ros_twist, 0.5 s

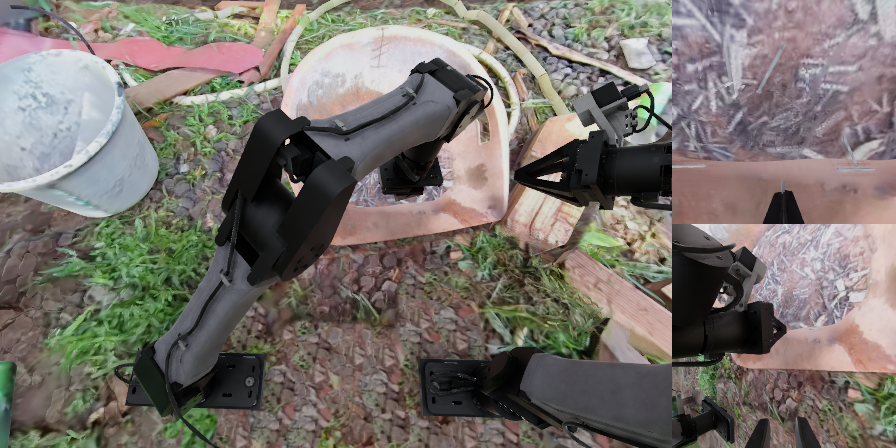R 284 -255 207, 33 65 -69, 0 -73 -69, 17. L 328 -102 57, -5 5 -100, 11 -99 -6, 1. Camera 55 4 598, 36 2 -93, 3 -100 -1

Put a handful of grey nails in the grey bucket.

right_twist: {linear: {x: 0.000, y: 0.000, z: 0.000}, angular: {x: 0.00, y: 0.00, z: 0.00}}
right_gripper: {position: 0.017}
left_twist: {linear: {x: 0.026, y: 0.275, z: 0.139}, angular: {x: 0.05, y: -0.23, z: 0.27}}
left_gripper: {position: 0.000}
